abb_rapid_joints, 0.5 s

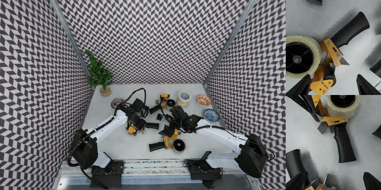R joints 40 75 49 -29 -19 -25, 216 -50 130, 20 60 -78, 95 -31 0, 94. L joints -37 84 66 -54 5 6, 243 101 132, 17 -25 -95, -70 -71 6, 74. Camera -115 77 881, 63 0 -78, -1 -100 -1
T_ROB_R: MoveAbsJ [40.4,74.6,49.0,-29.3,-18.8,-25.3], vmax, fine, tool0;
T_ROB_R: g_MoveTo 93.7;
T_ROB_L: MoveAbsJ [-37.3,84.0,66.0,-54.4,5.1,5.9], vmax, fine, tool0;
T_ROB_L: g_MoveTo 73.7;

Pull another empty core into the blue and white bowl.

T_ROB_R: MoveAbsJ [58.3,50.3,43.3,-64.2,6.6,16.0], vmax, fine, tool0;
T_ROB_R: g_MoveTo 95.4;
T_ROB_L: MoveAbsJ [-60.5,68.9,38.1,-20.3,10.9,12.2], vmax, fine, tool0;
T_ROB_L: g_MoveTo 73.0;
